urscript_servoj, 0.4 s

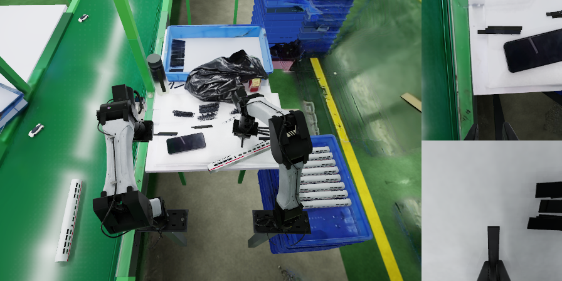R joints 20 116 83 -57 0 29, 349 -101 29, 0 1 -100, -16 -99 -1, 8. L joints 12 72 76 -78 3 12, 243 272 214, 29 0 -96, 0 -100 0, 24. Camera -172 25 921, 49 2 -87, 1 -100 -1
servoj([0.3530, 2.0192, 1.4409, -0.9921, -0.0033, 0.5034]) # right
rq_move(234) # right
servoj([0.2124, 1.2555, 1.3300, -1.3634, 0.0594, 0.2032]) # left
rq_move(190) # left

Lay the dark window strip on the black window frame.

servoj([0.3875, 1.9461, 1.6121, -1.2466, -0.0039, 0.6378]) # right
rq_move(237) # right
rq_move(191) # left
